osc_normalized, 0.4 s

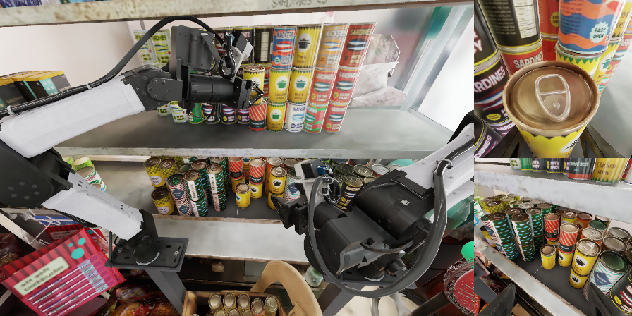R 64 -81 233, 81 53 -24, 55 -83 1, 72. L 245 11 418, 69 -67 -26, -70 -71 -1, 53. Camera -245 5 570, 79 8 -60, 8 -100 -4

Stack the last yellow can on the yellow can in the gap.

[0.000, 0.000, 0.000, 0.000, 0.000, 0.000, -0.58, -0.278, 0.079, -0.020, 0.005, -0.002, 0.028, 0.13]
